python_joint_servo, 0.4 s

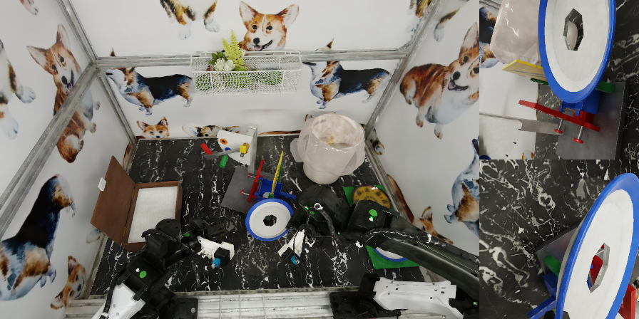R joints 55 62 64 -56 1 -89, 165 -75 229, 34 45 -82, 47 67 57, 4. L joints -34 28 25 -15 20 71, 176 116 224, 54 -79 -30, -51 -2 -86, 39. Camera -128 69 894, 63 -1 -77, -3 -100 -1
right.servo_j([0.954, 1.086, 1.122, -0.980, 0.020, -1.559])
right.gripper.move(0.004)
left.servo_j([-0.590, 0.484, 0.429, -0.264, 0.355, 1.245])
left.gripper.move(0.039)

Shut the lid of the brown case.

right.servo_j([0.817, 0.988, 1.197, -0.936, -0.130, -1.314])
right.gripper.move(0.000)
left.servo_j([-0.278, 0.388, 0.499, -0.509, 0.442, 1.061])
left.gripper.move(0.040)
